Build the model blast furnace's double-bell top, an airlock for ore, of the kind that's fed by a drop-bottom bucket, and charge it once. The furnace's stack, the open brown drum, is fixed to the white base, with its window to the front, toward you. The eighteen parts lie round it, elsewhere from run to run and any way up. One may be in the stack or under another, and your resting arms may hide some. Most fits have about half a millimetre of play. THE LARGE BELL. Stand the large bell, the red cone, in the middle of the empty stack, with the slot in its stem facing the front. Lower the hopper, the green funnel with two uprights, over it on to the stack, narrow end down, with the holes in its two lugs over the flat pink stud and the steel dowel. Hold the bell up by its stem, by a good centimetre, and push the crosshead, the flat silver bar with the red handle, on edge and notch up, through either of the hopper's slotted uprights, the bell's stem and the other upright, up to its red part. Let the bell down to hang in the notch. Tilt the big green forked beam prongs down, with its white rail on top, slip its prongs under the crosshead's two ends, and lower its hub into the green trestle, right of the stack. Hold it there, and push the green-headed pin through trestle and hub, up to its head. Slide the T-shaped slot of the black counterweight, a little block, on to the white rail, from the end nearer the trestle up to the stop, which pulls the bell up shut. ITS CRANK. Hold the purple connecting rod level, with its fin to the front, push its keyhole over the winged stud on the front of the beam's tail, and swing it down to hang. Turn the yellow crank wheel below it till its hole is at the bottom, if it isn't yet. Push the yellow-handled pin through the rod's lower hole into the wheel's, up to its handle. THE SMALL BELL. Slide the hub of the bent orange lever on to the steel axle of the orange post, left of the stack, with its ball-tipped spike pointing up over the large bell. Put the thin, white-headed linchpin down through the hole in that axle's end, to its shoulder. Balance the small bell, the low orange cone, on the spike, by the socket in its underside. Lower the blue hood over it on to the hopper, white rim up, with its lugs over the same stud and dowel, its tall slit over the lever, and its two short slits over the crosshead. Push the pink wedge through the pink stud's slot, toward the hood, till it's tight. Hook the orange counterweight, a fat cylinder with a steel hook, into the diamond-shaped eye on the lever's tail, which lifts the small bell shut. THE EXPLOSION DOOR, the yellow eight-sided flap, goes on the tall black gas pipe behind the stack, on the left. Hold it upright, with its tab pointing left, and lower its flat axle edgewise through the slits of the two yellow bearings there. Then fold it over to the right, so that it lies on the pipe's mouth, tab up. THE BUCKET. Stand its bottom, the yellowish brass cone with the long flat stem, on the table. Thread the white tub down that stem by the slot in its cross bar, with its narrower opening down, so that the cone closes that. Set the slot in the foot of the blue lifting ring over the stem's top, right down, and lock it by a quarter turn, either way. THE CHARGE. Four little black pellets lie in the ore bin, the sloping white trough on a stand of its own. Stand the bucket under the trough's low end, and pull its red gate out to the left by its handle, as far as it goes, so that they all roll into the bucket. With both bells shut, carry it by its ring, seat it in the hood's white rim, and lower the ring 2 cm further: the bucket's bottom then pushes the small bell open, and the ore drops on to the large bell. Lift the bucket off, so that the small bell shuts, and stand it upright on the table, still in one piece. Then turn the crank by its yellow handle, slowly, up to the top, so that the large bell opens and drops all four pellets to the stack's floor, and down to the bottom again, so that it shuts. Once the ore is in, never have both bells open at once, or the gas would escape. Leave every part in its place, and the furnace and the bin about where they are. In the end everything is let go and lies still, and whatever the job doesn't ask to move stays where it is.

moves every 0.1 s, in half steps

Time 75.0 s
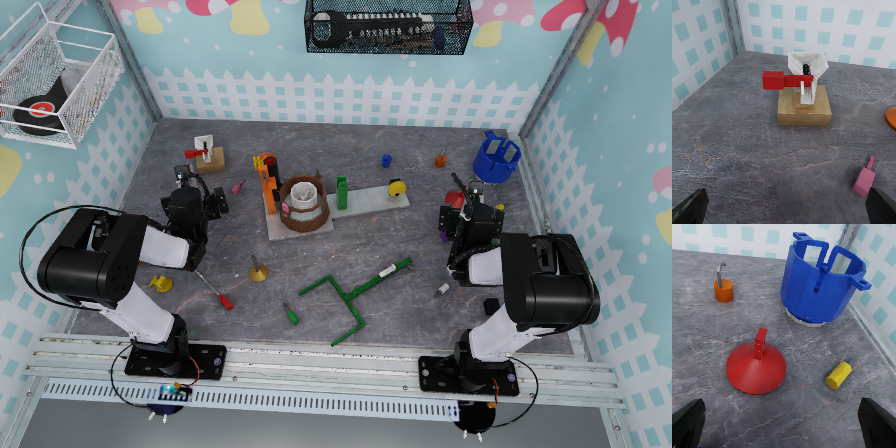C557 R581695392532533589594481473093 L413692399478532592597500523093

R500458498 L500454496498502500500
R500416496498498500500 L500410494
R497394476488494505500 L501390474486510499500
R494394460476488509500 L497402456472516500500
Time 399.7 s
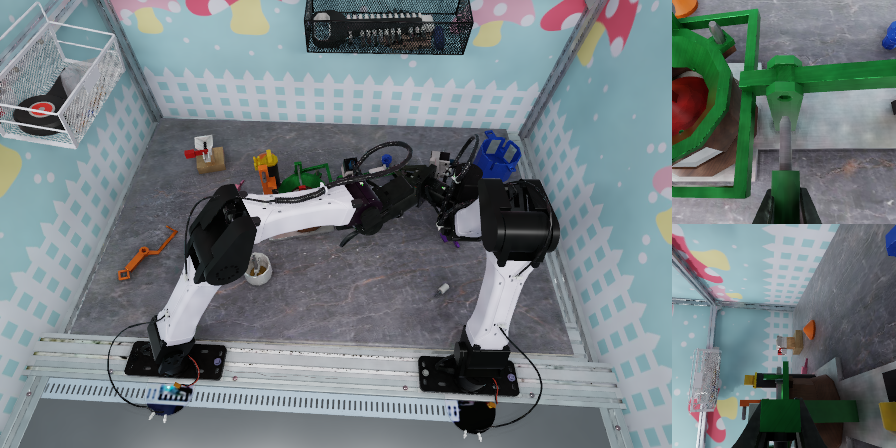C557 R536678410425509565512599500016 L508688383487571569598500519015

L500506496
L500504498
L498504498
L498504498
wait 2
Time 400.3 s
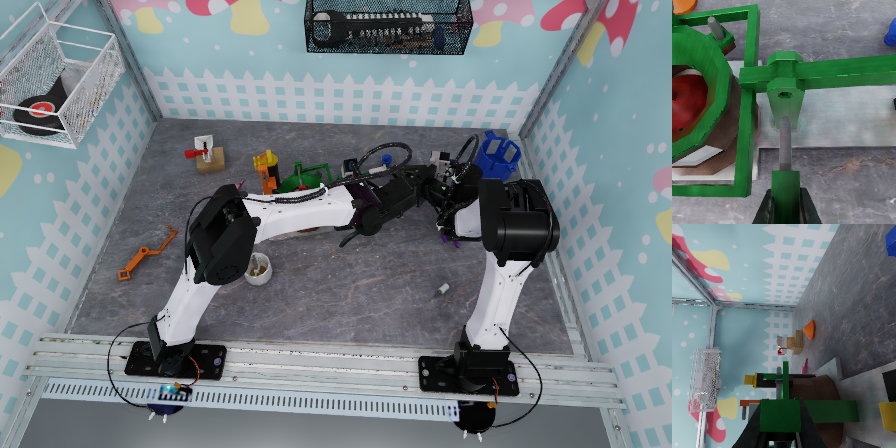C557 R536678410425509565512599500016 L508689383487572568598500518015

hold
hold
hold
hold
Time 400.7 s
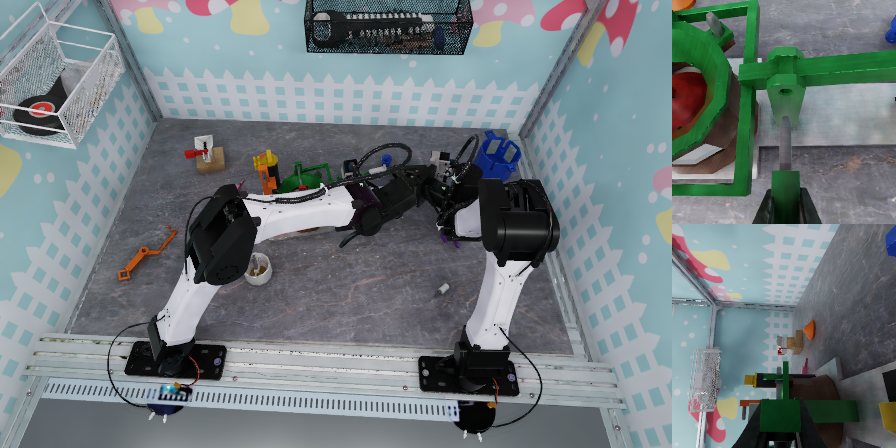C557 R536678410425509565512599500016 L508689383487572568598500518015

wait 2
L500496506
L499494512
L499494516
L501492518
L505492512
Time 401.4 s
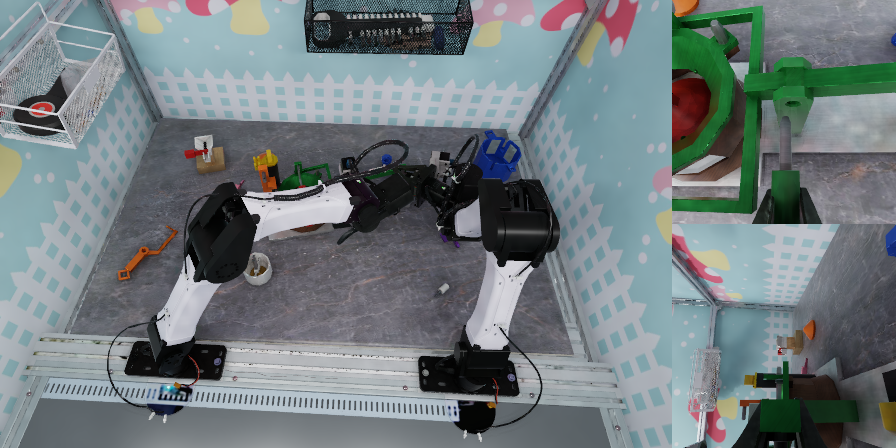C557 R536678410425509565512599500016 L506689385486573567598501519015

L508492508
L510492505
L510492505
L510492505
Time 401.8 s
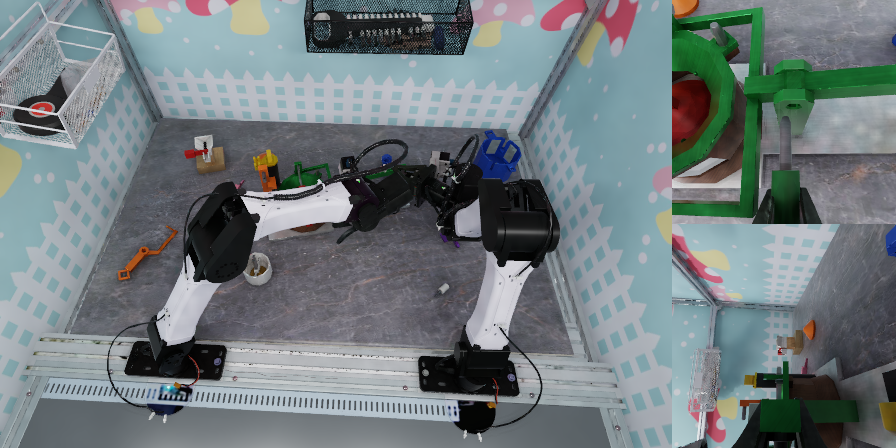C557 R536678410425509565512599500016 L506689385486573567598501518015

L510492505
L510492503
L510492503
L510492503
L510492503
L510492505
L508494504
L506498502
hold
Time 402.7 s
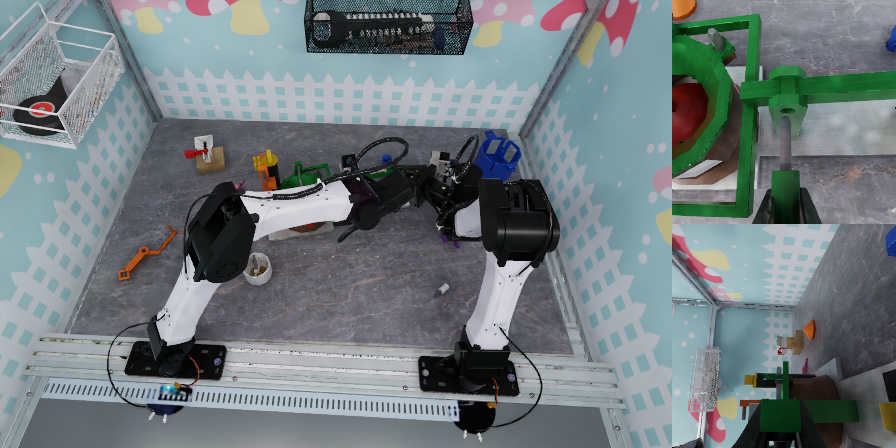C557 R536678410425509565512599500016 L507688385487572568598500518015

hold
hold
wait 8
L498500508
L497500516
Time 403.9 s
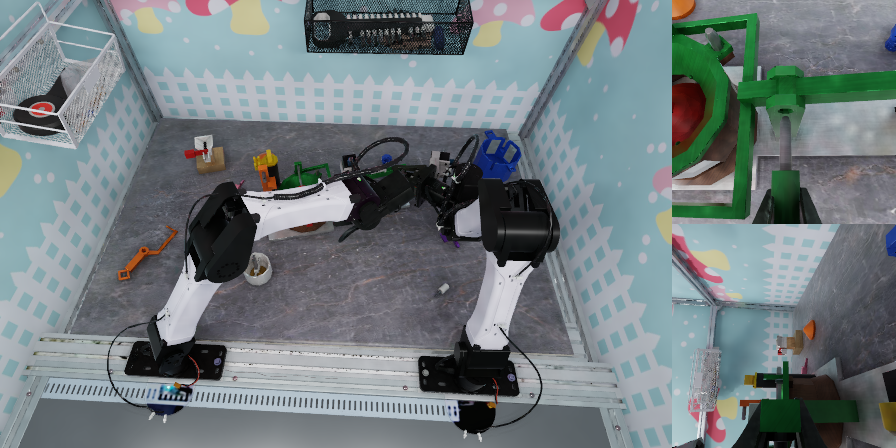C557 R536678410425509565512599501016 L507689386487572568598500518015

L497500520
L493500522
L495500518
L495502518
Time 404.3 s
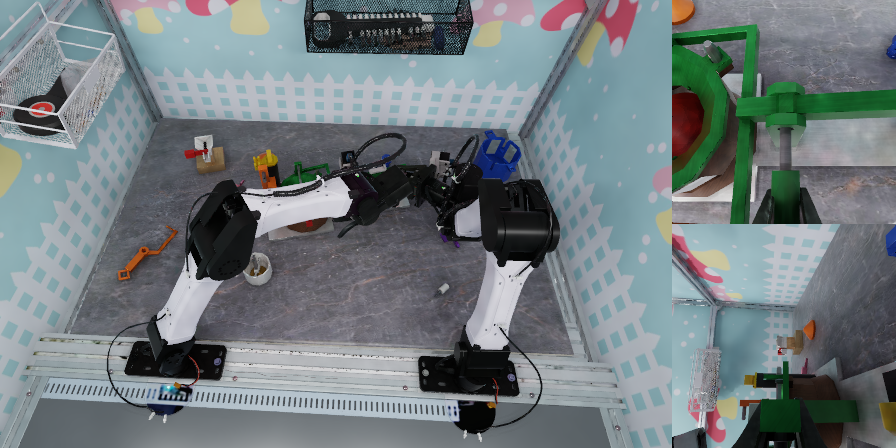C557 R536678410425509565512599501016 L507689389487572568598500519015

L497500518
L495500518
L497502514
L497502512
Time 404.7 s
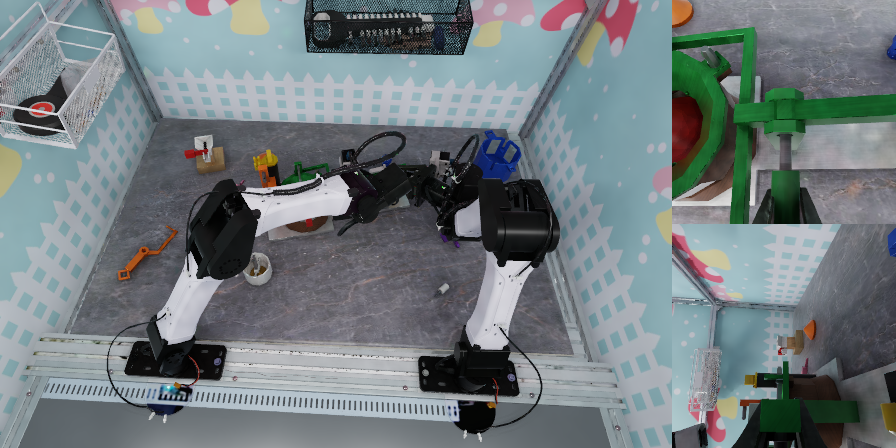C557 R536678410424509565512599501016 L506689389487572568598501518015

L497502512
L497502512
L497500512
L497502512
L499502512
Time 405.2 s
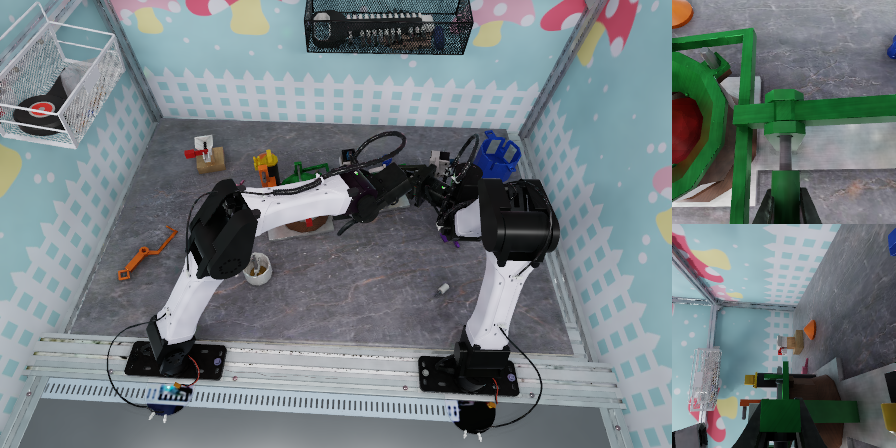C557 R536678410424509565512599501016 L506688390487572568598501518015

L499502512
L499502512
L498502508
hold
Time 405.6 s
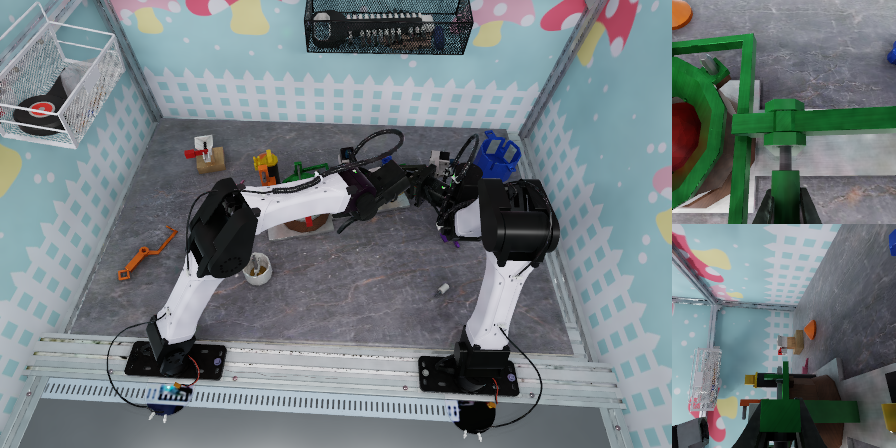C557 R536678410424508565512599501016 L506689391487572568598500518015

hold
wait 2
L498500502500500500508
L498500506
L497502512
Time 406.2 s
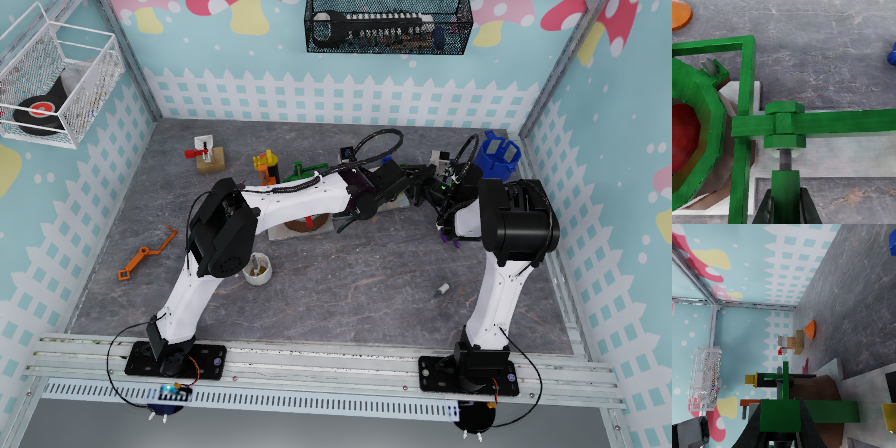C557 R536678410424508565512599501016 L506689392488572568598500518015

L497500516
L497500514
L497500516
L497500518
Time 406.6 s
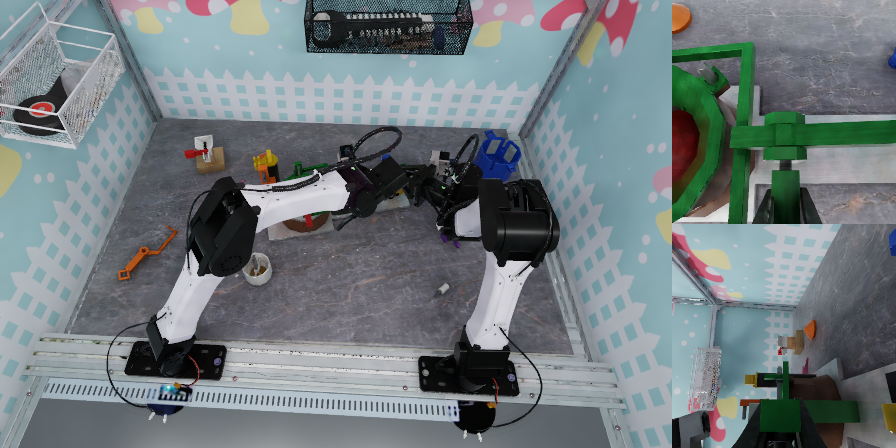C557 R535678410424508565512599501016 L506689393487572568598500518015

L497500518
L497500516
L497502516
L497502516
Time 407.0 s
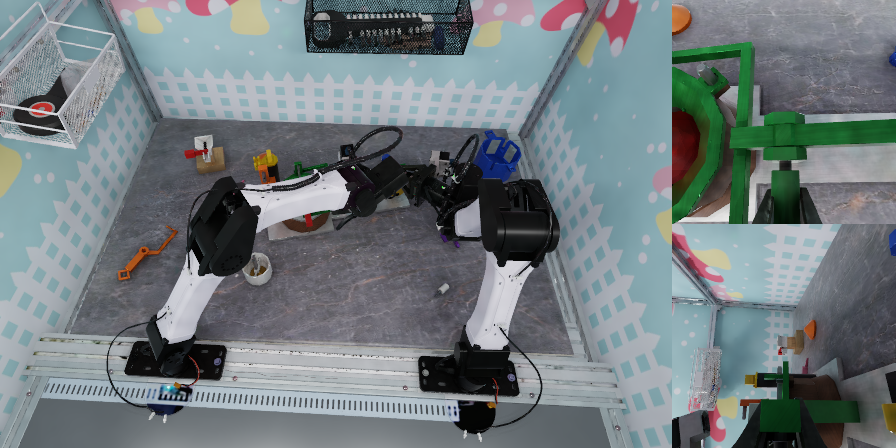C557 R535678410424508565512599501016 L506689393487573568598501517015

L497500516
L497502516
L499502516
L497500516
L497500516
L497500516
L497502516
L497500516
L499500516
L499500512
L500500506
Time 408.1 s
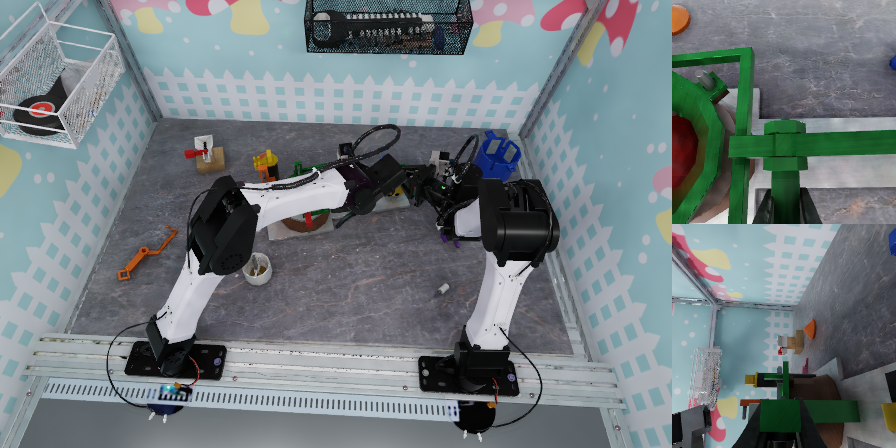C557 R535678410424509565512599501016 L505689394488573567598500518015

L500500506
L500500506
L500500508
L500500508
L500500506
L500500506
L500500506
L500500506
L500500506
L500500504
L500500500500500500500
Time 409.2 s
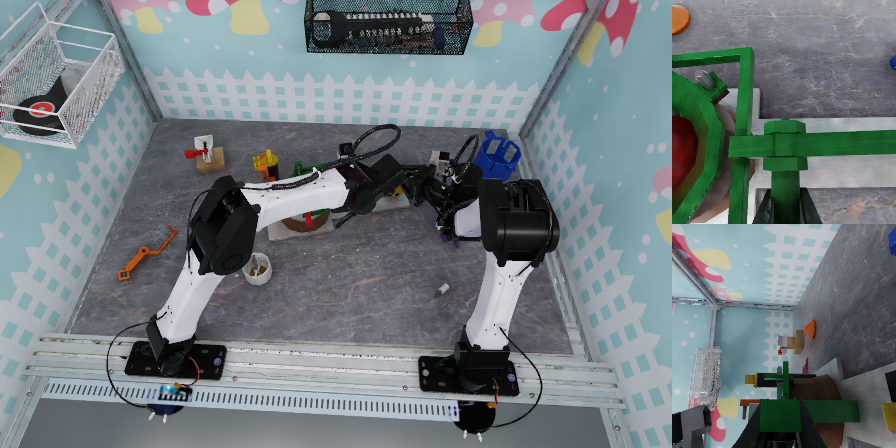C557 R535678410424509565512599501016 L505689394488573567598500518015

R502500498500500500528 L500500500500500500514
R502500498500500500528 L500500500500500500512
R502500500500500500523 L498500498500500500507
R502500500 L501496488
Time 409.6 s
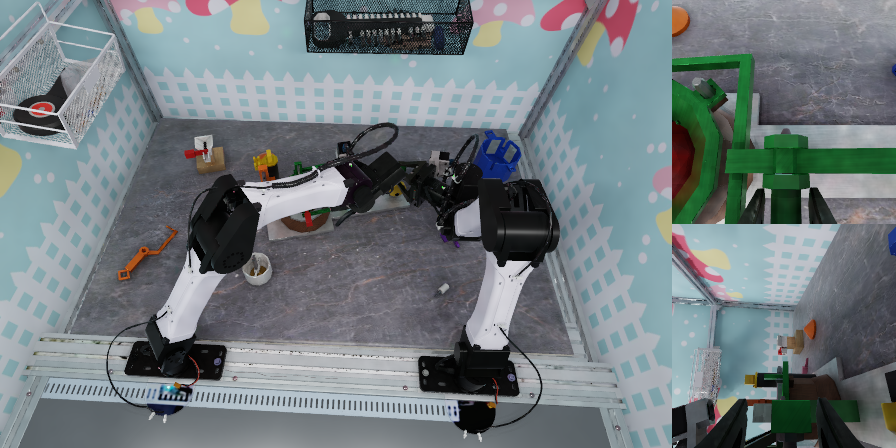C557 R535678410424509565512599501042 L505689396488572568598499519027

L501496486
L501496484
L499496484
L499496484
L499498484
L499496484
L499496484
L499498484
L499498484
L499496484
L499498484
L499498484
L499498484496502504500
L499498484496502504500
L499498484
L499498482496502504500
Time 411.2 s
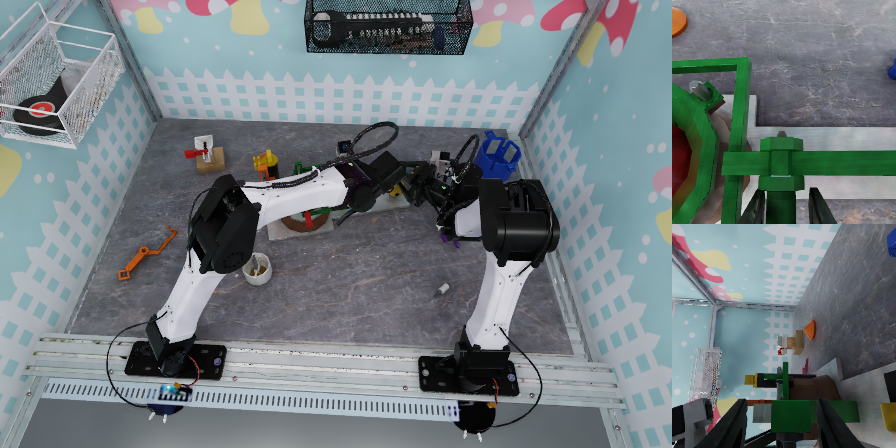C557 R536678410424509565512599501043 L505689397488572568598498519027

L499500482496502504500
L497500486
L497498488
L497498488
L497498488
L497498488
L497498488
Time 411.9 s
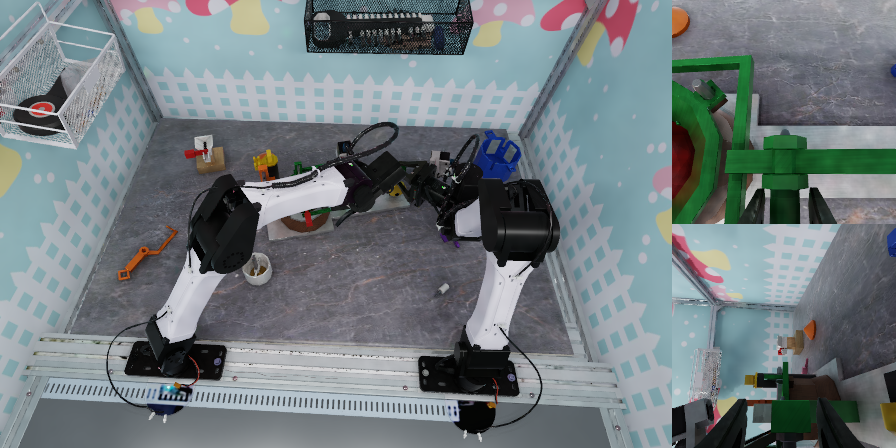C557 R536678410424509565512599501043 L505689396487572568598499519027

L497498488
L497498490
L500498492
L502496492
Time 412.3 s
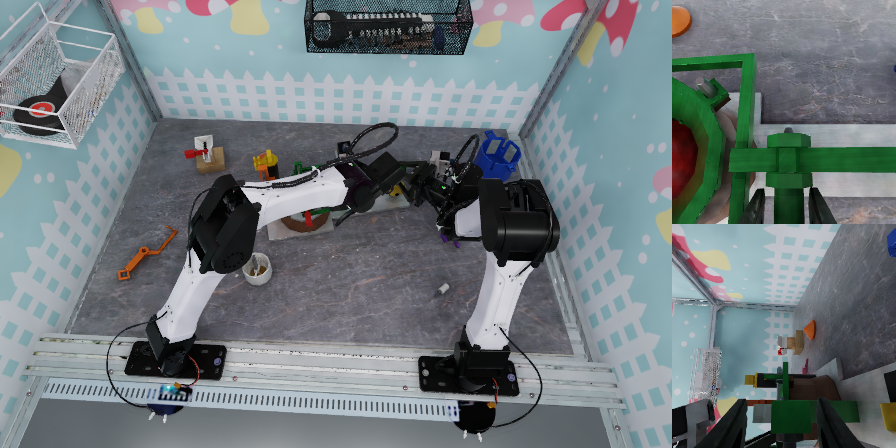C557 R536678410424509565512599501043 L505689396487573567598500519027

L502496492
L502496492
L500496492
L500496494
L500496494
L500496496
L500496496
L500496496
L500496496
L500496496
L500496496
L500496496
L500496496
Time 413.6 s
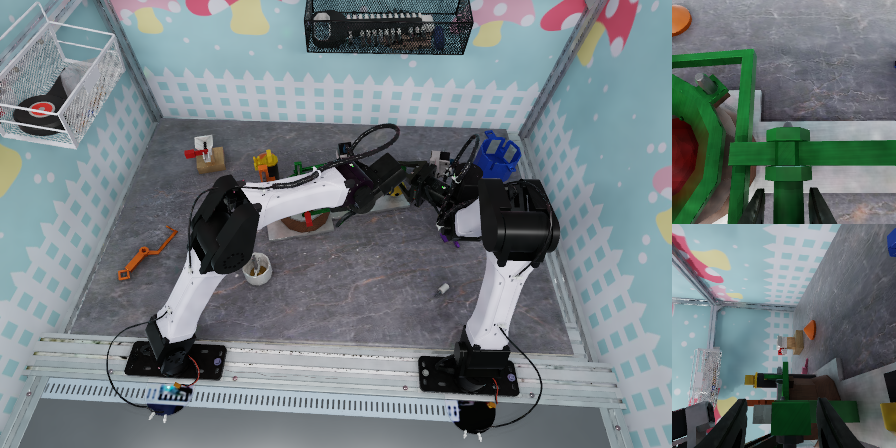C557 R536678410424509565512599501043 L505689395487573567598501519027

L500496498
L500496498
L498496500
L498496500
R519500483 L501476484
R540498466 L504456468
R555494451 L491432456500502498500
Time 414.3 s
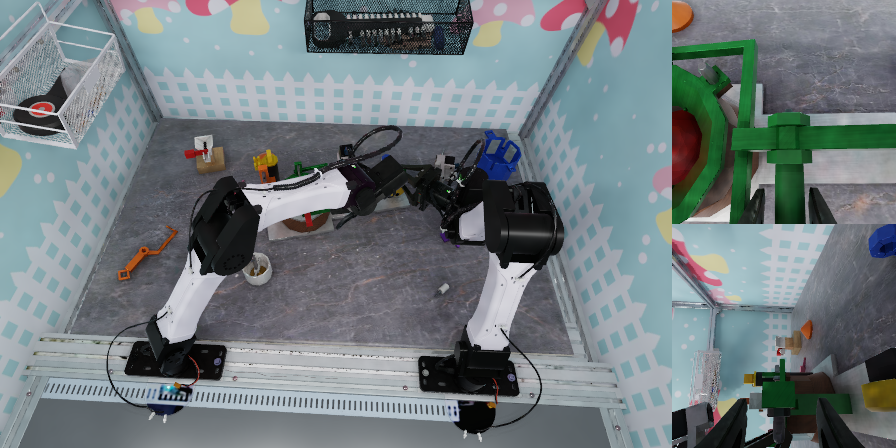C557 R540679408426510567512599498043 L505689392486574566598503518027

R557488447502498500500 L477414453
R532488460504494500500 L472420470502502496500
R522494459494494496500 L449436477500502496500
R519502453486496495500 L431460478496504500500
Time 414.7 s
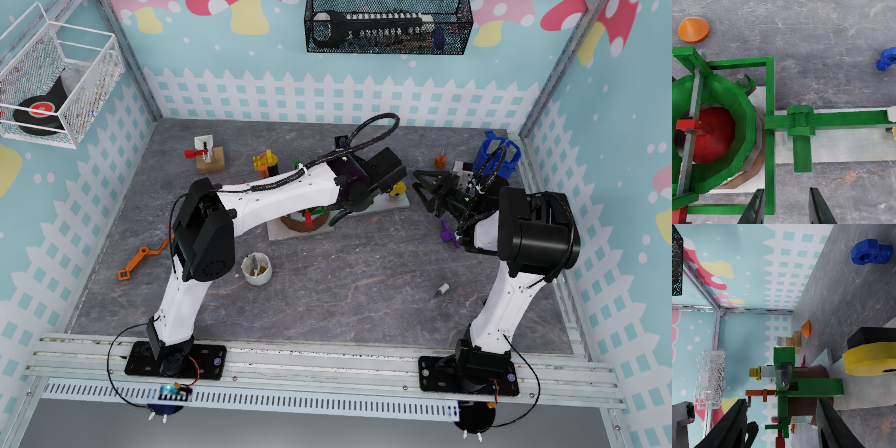C557 R548677402427510568512599498043 L502677386489574567599500516027

R527508444476500495500 L419470477492508502500
R531518444468502496500 L419460483494510500500
R527532444460504496500 L421452486496510496500
R523540443456502497500 L425454486496512496500
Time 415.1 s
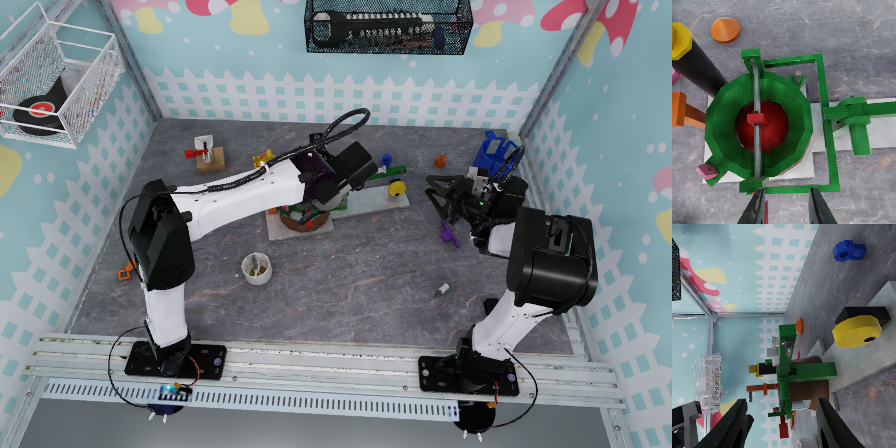C557 R555674395431519570515598488043 L488671382490576564599502513027

R523544439454502497500 L427458484496514496500
R524546437452504499500 L427462484494514498500
R522542437452504499500 L427464484494514498500
R523536439454504499505 L427464482494514500500
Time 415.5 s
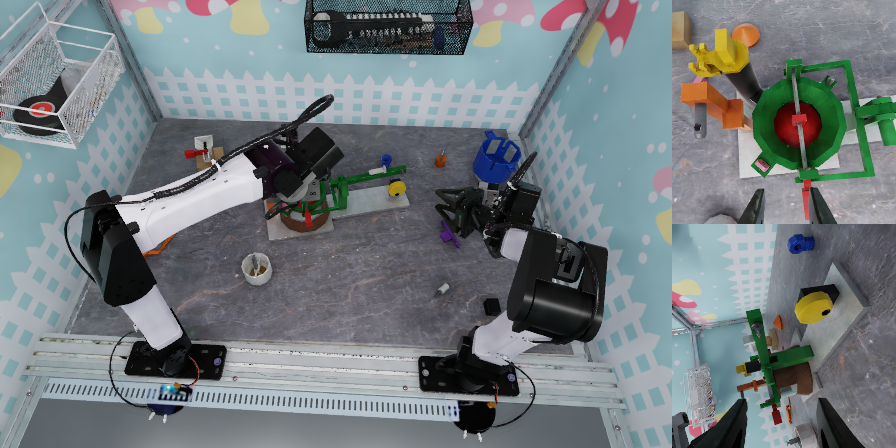C557 R560678387435533568516594470044 L476663380495577563600500508027

R525532440456504499505 L423468478492514500500
R527526444458504496500 L423470476490514503500
R527524442458504496500 L420478474490516503500
R525522439456504497500 L418486473490516503500
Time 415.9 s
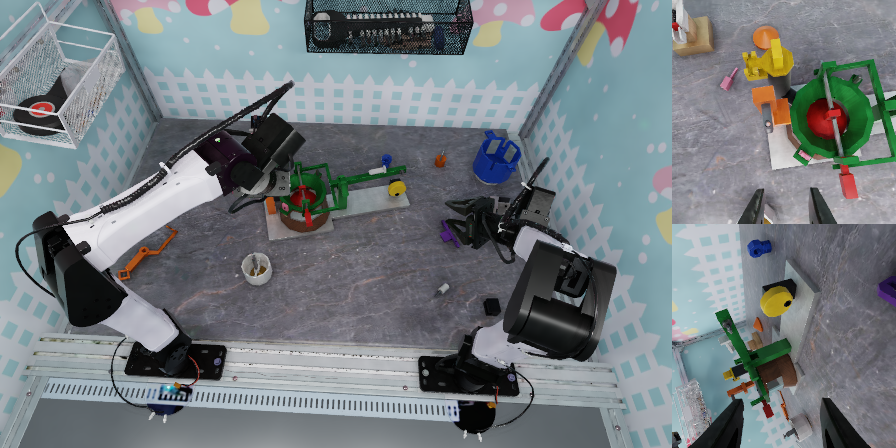C557 R566681381439546564516587453047 L463657376497579561600500504027

R525520439458506498500 L420494473490518503500
R522518437458506498500 L420500473490518501500
R522516435458504498500 L422508474490520501500
R522514435458504498500 L424514474490520501500
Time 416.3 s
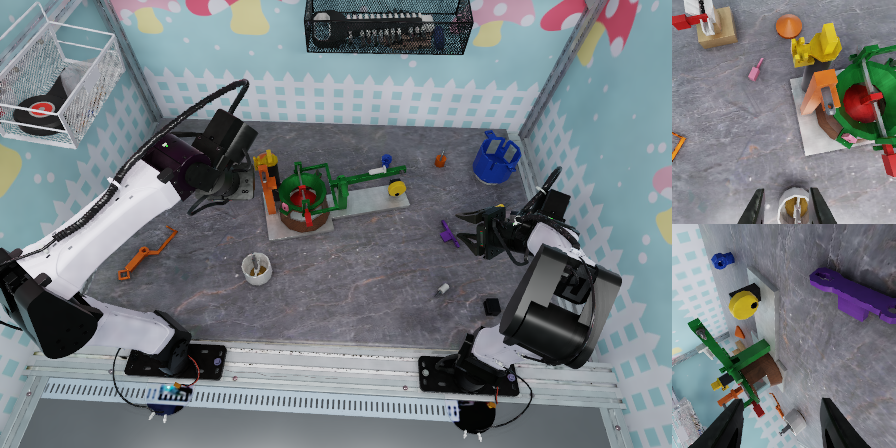C557 R571684374444559559515577438047 L447656372499582557600501500027

R524512433456504499500 L426514474490522501500
R524514429454504499500 L430514474492522500500
R520514433456504499500 L439512477494522498500
R522516427454506501505 L441512477494524498500
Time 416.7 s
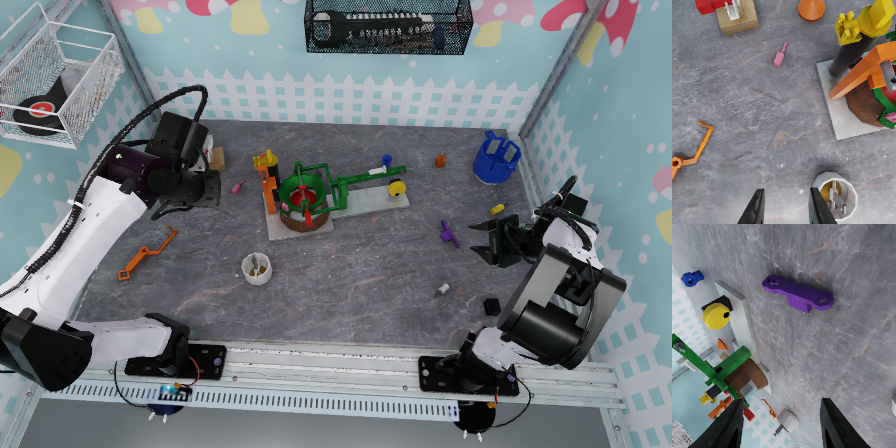C557 R578686367450570551515565425048 L433657368501584554600501496027

R524518421448506501500 L439512477494524498500
R518514433456504503500 L457512482494524498500
R520514429452504503500 L461512482496524498500
R524516421448506503500 L459512484496524498500
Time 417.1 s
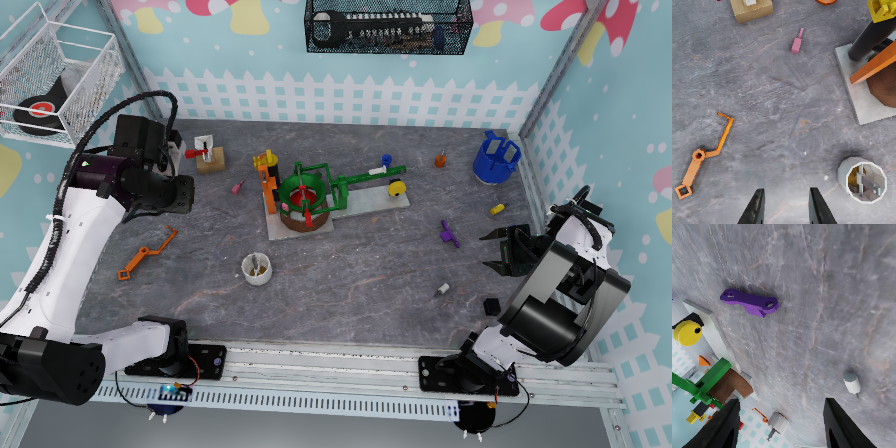C557 R584688360455580540512550414051 L422658365504586550600501492027

R533516410442510501500 L453512485496522496500
R535516404438510502500 L455508487498522498500
R529514404438510504500 L473506490500524496500
R523512411442508505500 L488504493500522496500
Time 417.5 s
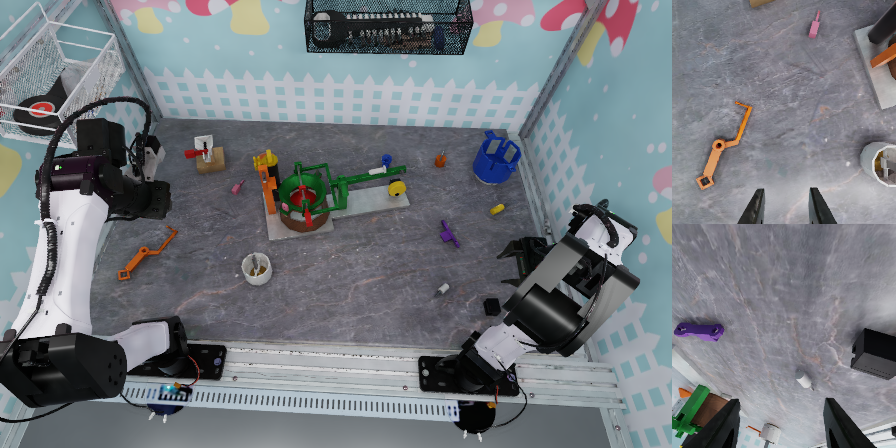C557 R593692349462589524506529404051 L413659362505588547599500488027

R516508423450506507500 L496504498502520496500
R506510434456504509500 L500502502504516496500
R499510442462504508500 L500500506504512496500
R495510450467504510500 L500500506504510496500
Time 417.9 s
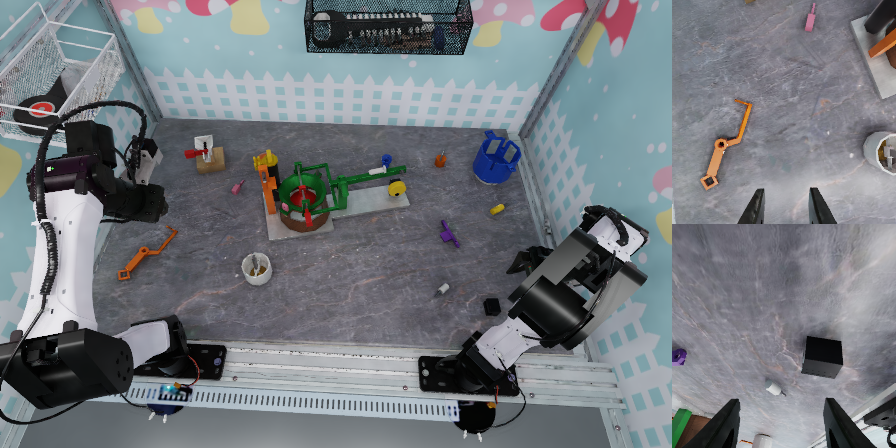C557 R597695342465593512503514401051 L411659361508588546599500483027

R492506458471502510500 L502500508504508496500
R486508463475504511500 L503500510504506496500
R482510467477504513500 L505498510504504496500
R480512469479504513500 L505498510504504498500
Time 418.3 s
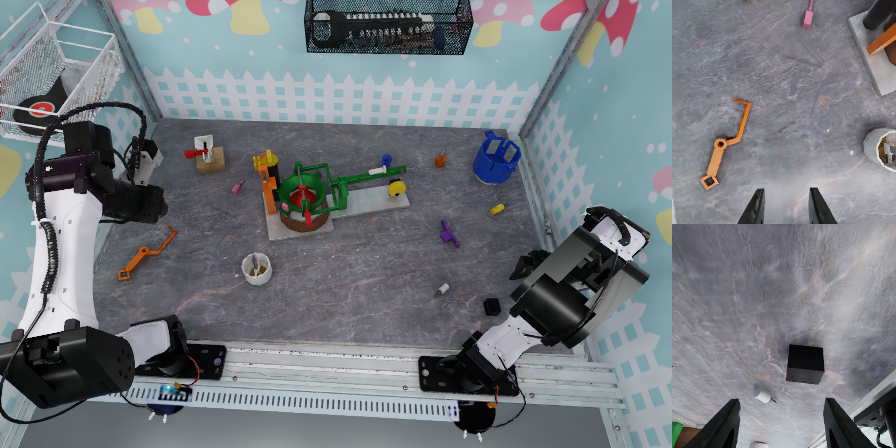C557 R599697340467594507503508400051 L411660361509589545598500482027

R478514469479504515500 L503498510506504498500
R476514471479504515500 L503498512506504498500
R478514473481504513500 L503496512506504498500
R479510475483504513500 L503496512506504498500
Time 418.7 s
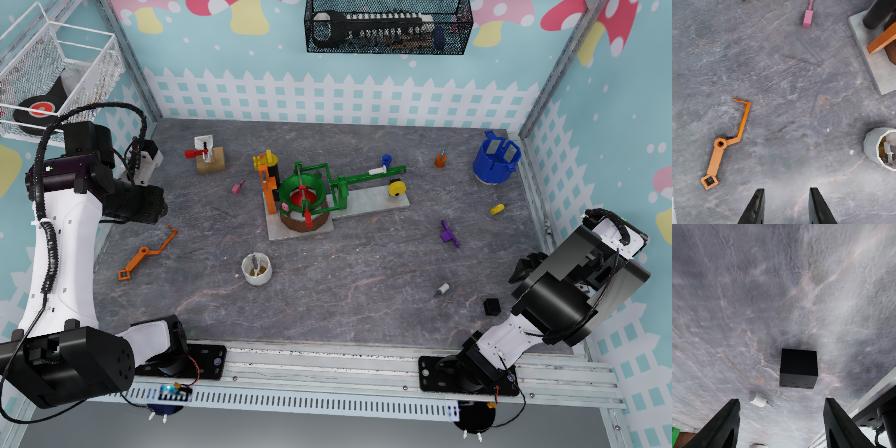C557 R599699338466594505502506400051 L411660361509589545598500482027

R479506477485504513500 L503498512506502496500
R479502479485504515500 L503498512506502496500
R477502479485502515500 L503496512506502496500
R477502479485502515500 L503496512506502496500
R477502479485502515500 L503496512506502496500
R477502479485502515500 L503498512506502496500
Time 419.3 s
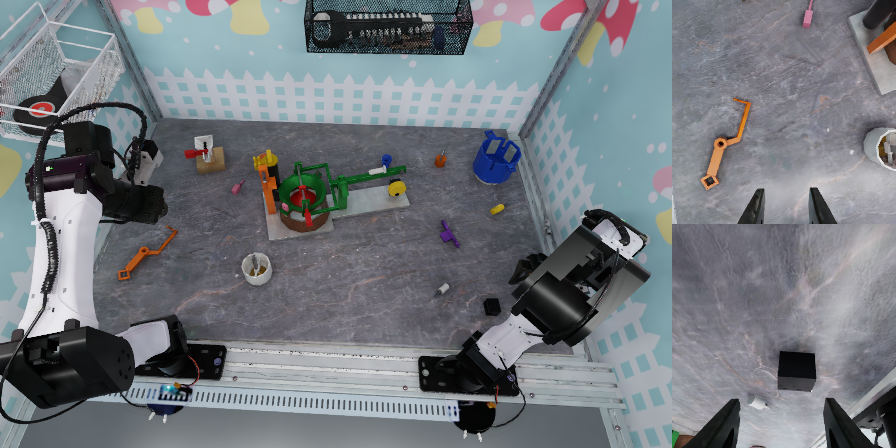C557 R599699338467594504501505400051 L411660361509589545598499482027

R477502479485502515500 L503496512506502496500
R477500481487502513500 L503498512506502498500
R481496485491502511500 L503498512506502498500
R485496489494500506500 L503498512506502498500
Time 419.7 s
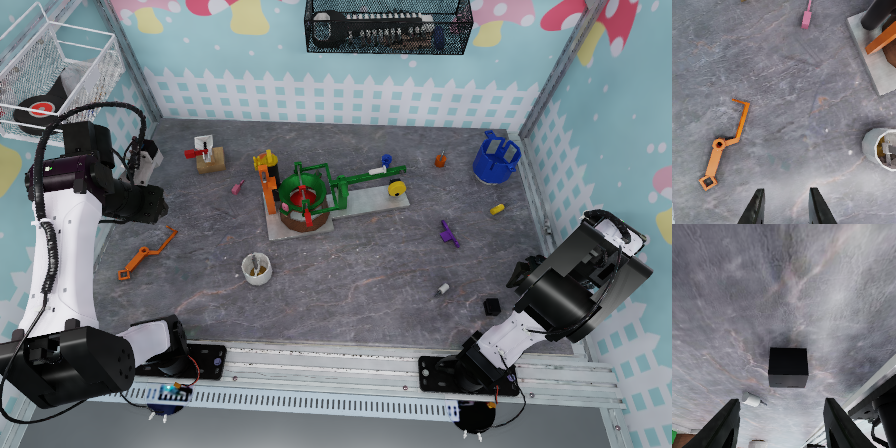C557 R597700337463593500500501400051 L411660361510589545598499482027

R488496493496500506500 L503498512506502498500
R490498493496500504500 L503498512506502498500
R490498495 L501498512506502498500
R492498494 L501498510
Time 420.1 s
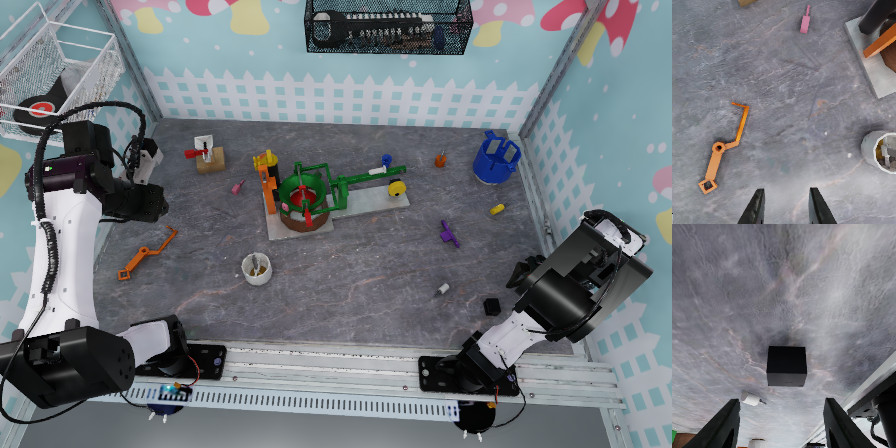C557 R597700336463593500500500400051 L412659362510588547598499481027

R492498494 L500500506
R492498494 L500502504
R492498494
R492498494
R492498494
